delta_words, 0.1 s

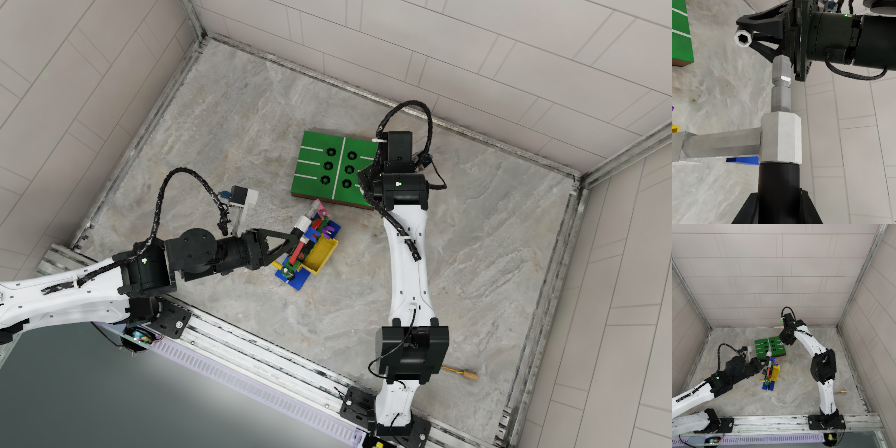R 80 834 312, -16 91 38, -53 -40 74, 21. L -87 739 167, 88 35 32, 43 -87 -25, 21. Camera 1012, 0 97 26, 100 0 0

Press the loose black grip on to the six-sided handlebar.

R left 59 up 77 near 12 tipaway 11 ccw 12 tipleft 2 close 21 L close 21
